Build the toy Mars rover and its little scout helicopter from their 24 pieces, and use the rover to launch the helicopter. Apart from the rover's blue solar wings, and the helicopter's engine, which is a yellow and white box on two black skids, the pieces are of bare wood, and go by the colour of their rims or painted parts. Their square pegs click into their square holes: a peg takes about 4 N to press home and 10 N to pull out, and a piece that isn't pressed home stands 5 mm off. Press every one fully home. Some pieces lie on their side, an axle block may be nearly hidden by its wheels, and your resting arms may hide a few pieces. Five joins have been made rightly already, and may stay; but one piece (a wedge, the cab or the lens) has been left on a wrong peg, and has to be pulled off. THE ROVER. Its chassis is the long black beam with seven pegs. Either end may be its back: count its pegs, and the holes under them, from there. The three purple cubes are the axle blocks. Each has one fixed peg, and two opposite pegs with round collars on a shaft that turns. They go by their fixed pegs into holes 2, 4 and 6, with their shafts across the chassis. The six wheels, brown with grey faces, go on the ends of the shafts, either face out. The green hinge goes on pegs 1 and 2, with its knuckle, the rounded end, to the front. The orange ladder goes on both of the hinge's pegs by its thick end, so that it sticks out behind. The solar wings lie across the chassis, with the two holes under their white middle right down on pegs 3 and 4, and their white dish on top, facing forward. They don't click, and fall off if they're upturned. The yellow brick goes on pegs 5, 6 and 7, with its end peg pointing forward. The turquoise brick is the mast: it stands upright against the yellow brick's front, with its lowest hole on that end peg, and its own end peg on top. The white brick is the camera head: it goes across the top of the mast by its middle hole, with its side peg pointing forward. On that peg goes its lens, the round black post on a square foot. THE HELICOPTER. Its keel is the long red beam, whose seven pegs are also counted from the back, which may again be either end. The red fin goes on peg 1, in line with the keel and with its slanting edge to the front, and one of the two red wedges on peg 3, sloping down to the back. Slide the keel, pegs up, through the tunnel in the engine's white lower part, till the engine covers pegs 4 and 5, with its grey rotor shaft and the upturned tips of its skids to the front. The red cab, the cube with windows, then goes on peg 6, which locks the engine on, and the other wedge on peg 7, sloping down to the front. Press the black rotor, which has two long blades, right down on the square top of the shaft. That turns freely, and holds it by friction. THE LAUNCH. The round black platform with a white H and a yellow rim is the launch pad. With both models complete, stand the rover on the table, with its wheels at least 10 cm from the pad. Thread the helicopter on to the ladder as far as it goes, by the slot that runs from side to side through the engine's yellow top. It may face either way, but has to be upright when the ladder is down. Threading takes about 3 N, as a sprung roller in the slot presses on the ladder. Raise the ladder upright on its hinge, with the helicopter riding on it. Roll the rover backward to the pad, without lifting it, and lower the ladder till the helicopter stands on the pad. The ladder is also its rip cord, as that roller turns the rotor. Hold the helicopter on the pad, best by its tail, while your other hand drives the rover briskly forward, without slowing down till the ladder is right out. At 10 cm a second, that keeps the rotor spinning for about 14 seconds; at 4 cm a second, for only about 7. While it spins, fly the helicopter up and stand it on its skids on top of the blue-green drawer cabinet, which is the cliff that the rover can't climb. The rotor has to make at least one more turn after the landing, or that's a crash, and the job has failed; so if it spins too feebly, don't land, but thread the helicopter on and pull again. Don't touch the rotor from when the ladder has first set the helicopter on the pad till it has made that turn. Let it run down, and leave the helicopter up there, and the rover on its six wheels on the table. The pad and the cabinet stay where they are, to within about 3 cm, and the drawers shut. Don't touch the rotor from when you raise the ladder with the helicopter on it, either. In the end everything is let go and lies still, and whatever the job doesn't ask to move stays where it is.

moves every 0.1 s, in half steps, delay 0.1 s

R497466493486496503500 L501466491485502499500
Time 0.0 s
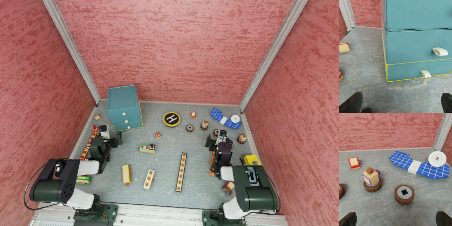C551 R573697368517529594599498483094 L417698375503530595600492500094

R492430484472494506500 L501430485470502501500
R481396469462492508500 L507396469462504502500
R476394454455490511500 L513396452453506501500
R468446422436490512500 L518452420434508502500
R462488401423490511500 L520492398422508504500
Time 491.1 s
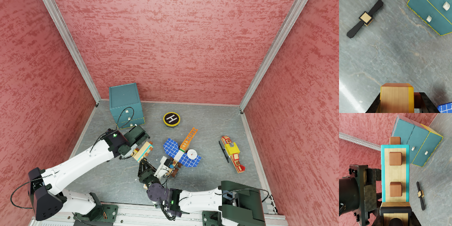C551 R470670319452506587532594511031 L449676341478583551561471574042

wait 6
R492506501503500501490 L515502494497506493490
R484514502506500504490 L533508485492510484490
R479516502505496502490 L550512479487512477490
R479518502505494496490 L566516470484516470490
R482516498500490489490 L565514473484516470490
R485514499498490490490 L565514473484514470490
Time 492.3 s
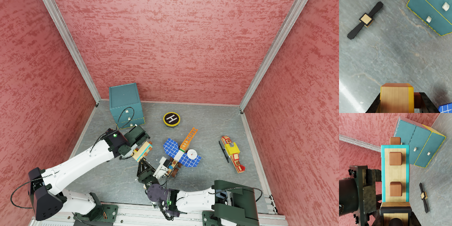C551 R469670320453503588529595513030 L449675341478583551562472573042

R492506497498492490490 L537508484490508480490
R500500496496496491490 L509502496497500493490
R497500499493492488490 L521506492495504487490
R496502501490490485490 L531508486491506482490
R490506502490488485490 L548512479488510475490
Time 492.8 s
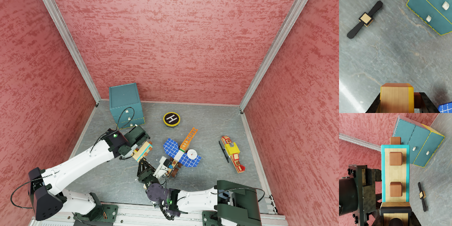C551 R469670320452505588531594512031 L449675341478583551562471573042

R483510500493486488490 L561514474484514470490
R480512499494486490490 L560514472485516472490
R478514498497486493490 L558514473483516472490
R477514496498488494490 L558514473483516472490
R481512496500490496490 L547512477487514477490
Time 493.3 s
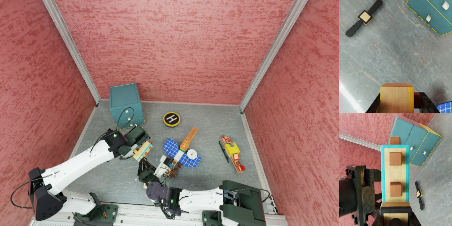C551 R470670320452508587534594510031 L449676341479583551561470574042

R483510496501492497490 L538510483488512481490
R485508495501494497490 L533508485490510485490
R487508494501494497490 L527506487492508486490
R490506495502496499490 L524506489493508488490
R492506495 L518504491495506491490
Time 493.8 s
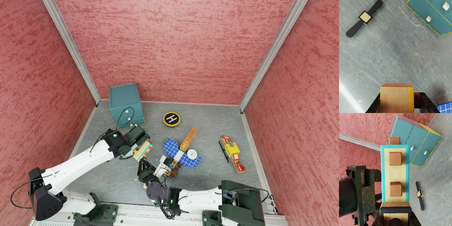C551 R470670320452508587533594510031 L449675341478583551561470574042

R494504496504498499490 L512504493495504493490
R496502495 L509504496496504495490
R496502495 L510504494495504493490
R498502494 L512504493495504493490
R498502494 L512504493495504493490
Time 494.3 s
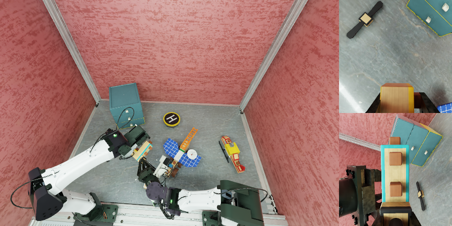C551 R469670320452507587532594510031 L449675341478583551561471574042

R498504494 L512504493495504493490
R499504496 L512504493495504493490
L512504493495504493490
L510504494495504493490
L511504496497504493490
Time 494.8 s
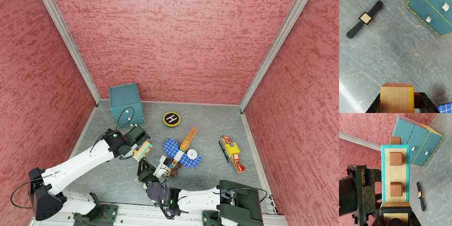C551 R469670320452506587532594511031 L449675341478583551561471574042

L509502496498504494490
L509502496498502494490
L507502495498502494490
L507502495
L507502495
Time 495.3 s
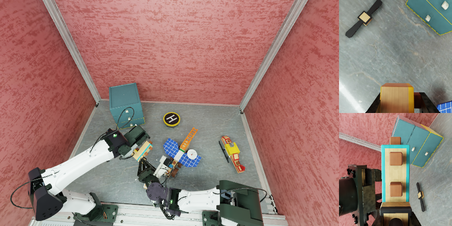C551 R470670320452506588533594512031 L449675341479583551561471573042

R498504501 L505504496
R497504499 L506504498
R497506499 L506504498
R497506499 L506504498
R497506499 L506504498
R497504499 L506504498
R497504499 L506504498
R497506499 L506504498
R499504498498500501490 L500502500500500500490
R503502497 L494500502501498502490
R507500497500502500490 L490500506501498504490
R510498498 L484498508505496507490
R514496497501504502490 L478496511505496509490
R514496497 L478496511505494509490
R514494497 L478494511505494509490
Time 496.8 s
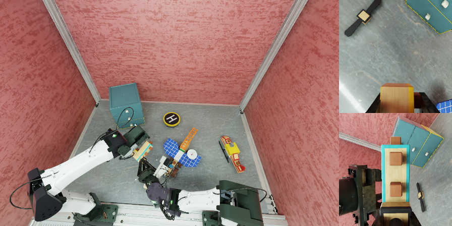C551 R470670320452505588533594512031 L450676341480584551561470573042

R512494498 L476494511505494509490
R512494498 L476494511505494509490
R512494498 L476494511506494510490
R512494498 L476492509506494510490
R510494498 L478494509505496509490
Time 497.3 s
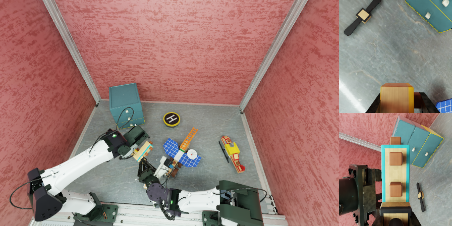C551 R470670320452505588533594512031 L450676341481584551562470573042

R507494497 L479492508506496510490
R507494497 L479492508506496510490
R506494500 L479492508506496510490
R506494500 L479492508506496510490
R506494500 L478494509506496510490
R506496500 L479494508506496510490
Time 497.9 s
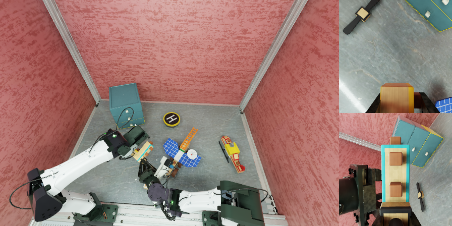C551 R470670320452505587533594512031 L450676341482584551562470573042

R506496500 L479494508506496510490
R504496500 L479494508504496511490
R504496500 L479494508504496511490
R504496500 L480494510506496510490
R504496500 L480494510506496510490
R504496500 L480494510506496510490
R504496500 L480494510506496510490
R504498500 L486496508505496507515
R503498501 L491498504502498506515
R503500501500502500490 L496498501501500502514
R498488505 L512506491495504498500
R497482508501500508490 L515510490494504496500
